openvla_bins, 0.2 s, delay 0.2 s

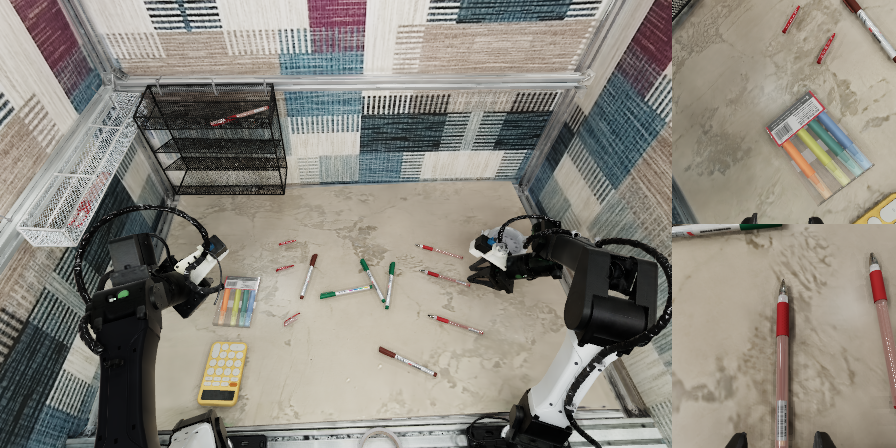R 352 126 943, -69 23 69, 35 -73 59, 32. L -268 110 746, 19 -3 98, 71 69 -12, 24. Camera 880, -1 -63 -78

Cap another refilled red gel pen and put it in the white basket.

128 128 128 128 128 128 86 137 141 139 123 139 128 64
